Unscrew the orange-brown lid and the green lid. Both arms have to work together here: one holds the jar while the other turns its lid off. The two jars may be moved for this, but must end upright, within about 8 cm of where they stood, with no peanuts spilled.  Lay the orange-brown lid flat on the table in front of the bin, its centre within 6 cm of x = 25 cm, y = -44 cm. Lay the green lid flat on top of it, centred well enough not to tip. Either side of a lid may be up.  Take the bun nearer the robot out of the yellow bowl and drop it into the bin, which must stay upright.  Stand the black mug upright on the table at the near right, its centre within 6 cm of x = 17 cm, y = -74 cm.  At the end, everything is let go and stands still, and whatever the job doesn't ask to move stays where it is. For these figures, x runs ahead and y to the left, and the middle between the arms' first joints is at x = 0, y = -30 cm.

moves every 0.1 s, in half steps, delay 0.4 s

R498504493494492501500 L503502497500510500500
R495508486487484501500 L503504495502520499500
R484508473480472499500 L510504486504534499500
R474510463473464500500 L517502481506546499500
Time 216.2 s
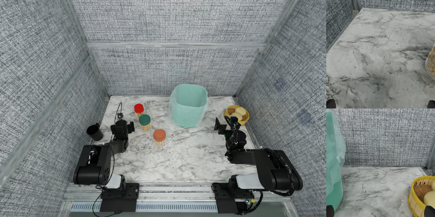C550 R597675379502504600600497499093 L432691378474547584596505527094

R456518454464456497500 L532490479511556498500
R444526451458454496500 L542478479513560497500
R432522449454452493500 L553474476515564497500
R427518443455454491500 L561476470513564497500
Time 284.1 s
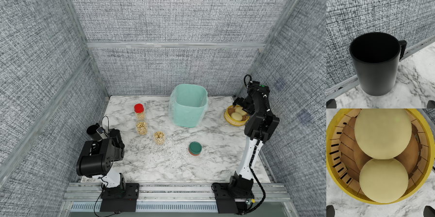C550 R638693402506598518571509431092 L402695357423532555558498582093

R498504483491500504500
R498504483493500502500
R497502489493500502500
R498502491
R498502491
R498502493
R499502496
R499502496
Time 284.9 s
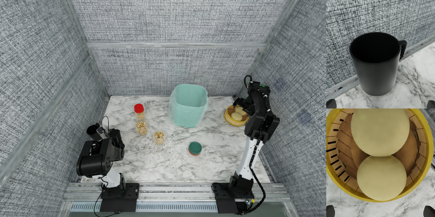C550 R638693401505599516571508430092 L402695357423532555558498582093

R499502496
R499502496
R499502496
R499502496
R499502496
R499502496
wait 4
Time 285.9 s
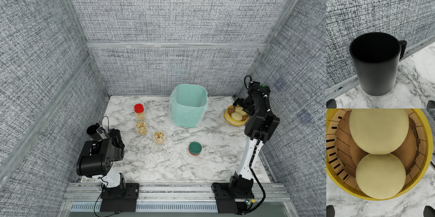C550 R638693400504599515571508430092 L402695357423532555558498582093

hold
R508518510500498500500 L483506512501492502500
R515536522500496498500 L465514524503484505500
R518554527500494498500 L445516540504476507500
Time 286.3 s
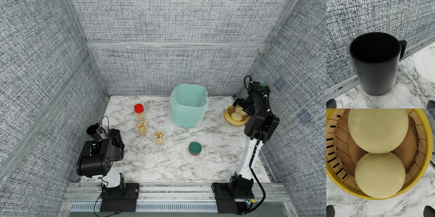C550 R637693400504599515571507430092 L402695357423532555558498582093

R516558527500492498500 L439504549510474509500
R511540521503492497500 L451488542514478510500
R508532516505494497496 L457484531513484507500
R505534512505494497500 L462488522509490506500
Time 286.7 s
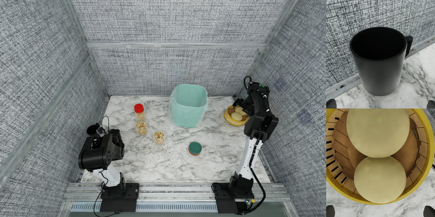C550 R639698401504599513571507430092 L398701358420534549553502585093

R502534507 L467490519507492504500
R502526507 L471494518505496503500
R504516509505498497500 L477494519
R502514507505498497500 L477494519
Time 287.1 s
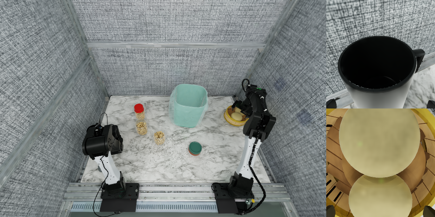C550 R640705403504599513573506431089 L390701364414529542544499590093

R503510505 L485494519
R501510502 L488494522
R501506504 L488494524502506500500
R501510502 L486496523
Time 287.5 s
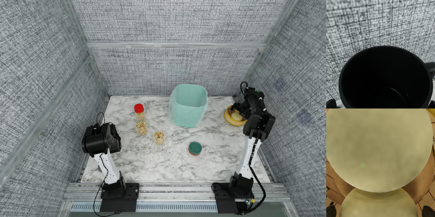C550 R640709404504599513573506432089 L385701364412528539541499591093

R500510502 L484498523
R500506502 L491498520
L495498519
L500496516
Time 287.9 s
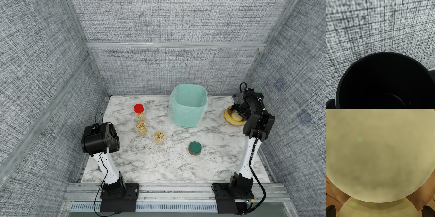C550 R640712404504599513573506432089 L383701365412527539541499591093

L500496516
L500496516
L500496516
L500496516
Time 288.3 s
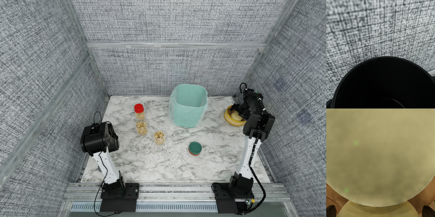C550 R640712404504599514573506432089 L382702366412528539541500591093

L500494516
L500494516
L501496513
L500498510
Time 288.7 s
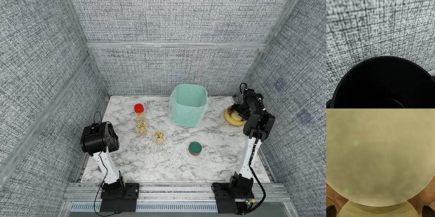C550 R640712404504599514573507432089 L382702366412528540541500591093

L500498508
L500498508
L500498508
L500498508
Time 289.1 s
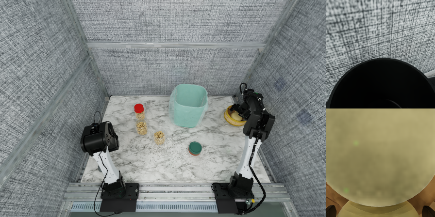C550 R640712404504599514573507432089 L382701367413527541542499591093

L500498508
L500498508
L500498508
L500498508
L501498506
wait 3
R498502500500498498460 L500498500500500500462
R500502498500498498460 L500500500500500500462
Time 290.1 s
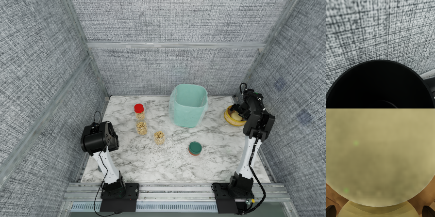C550 R640712404504599514573507432089 L382701367413527541543499590093

R496502501502496500475 L500500500500500500477
R491502502501496502486 L500500500500500500477
R491502502501496502486 L500500500500500500476
R491502504501496502486
R486480497 L511472498
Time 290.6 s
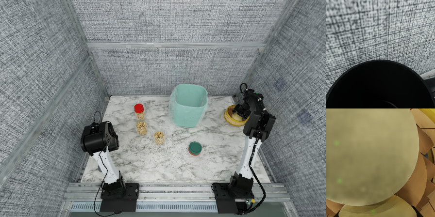C550 R642712404506599513573505431060 L382701367413527541543499590079

R480460491 L519446496
R476426480507488496490 L533412498500506500490
R473390469511480488490 L545380501506512501490
R476354463519472482490 L555360509512524503490
R480330471527464476490 L560362515510534502490
R484334471527462472490 L566376518504544501490
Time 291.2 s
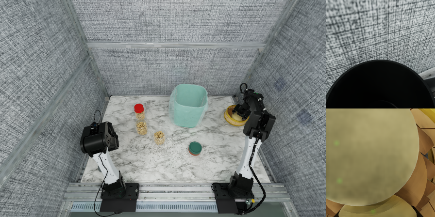C550 R642712403506599513573505432060 L384699367414531541544502590079

R486348472527460472490 L569386521500548500490
R491390479520468476490 L562400523500546500490
R493424488515476481490 L554406525504538501490
R495450495510484486490 L543412525510532502490
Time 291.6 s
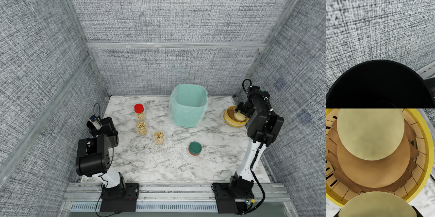C550 R639692396510597522581505442060 L392679369421528555557498582079

R497462495507488489490 L536418521512526503490
R497460495509490490490 L531416518516520504490
R497460495509492490490 L525412516517516504490
R495460497508494492490 L520406517521514505490
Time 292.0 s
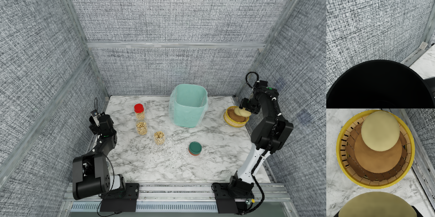C550 R638680394513594531588503453060 L399671371434533568572501569079

R496460499510496492490 L517404514524512504490
R498464500510496492490 L515406514526510504490
R498464500510498492490 L514404512526508504490
R496464499510498492490 L514404512525508506490
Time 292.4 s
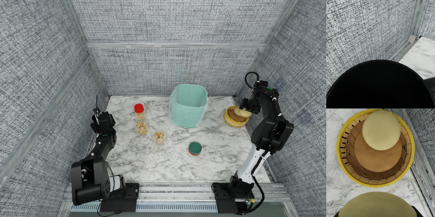C550 R638679393513594531590502456060 L403669372441537572578503562079

R496462501510498494490 L510406511527506507490
R498462501510498494490 L508410510527504507490
R498462501510498494490 L506414510527502507490
R498462501510498492490 L504414509527502507490
